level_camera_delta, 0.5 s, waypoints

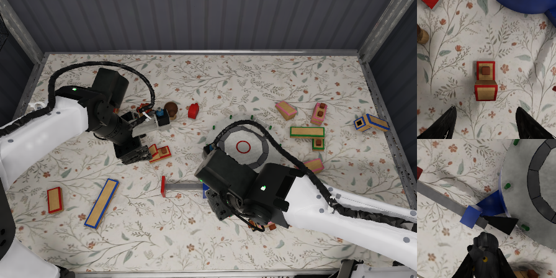R 43 617 202, -21 92 34, 87 1 50, 25. L -155 631 331, 36 92 13, 34 0 -94, 68. Camera 709, 1 87 49, 100 -2 0

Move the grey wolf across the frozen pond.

R527451571498510497475 L500500500500500500499
